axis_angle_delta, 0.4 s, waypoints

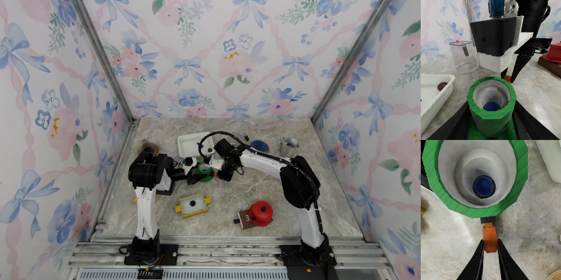R 335 22 35, 12 24 -96, 93 -37 2, 23. L 359 114 44, 25 -96 -9, -97 -26 0, 58. Camera -120 83 879, 63 0 -78, 0 -100 1

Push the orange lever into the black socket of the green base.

right position: 0.2 1.6 0.4; rotation: 0.29 -0.43 -0.86 5.8; gripper: 0.0
left position: 0.0 0.0 0.0; gripper: 1.7
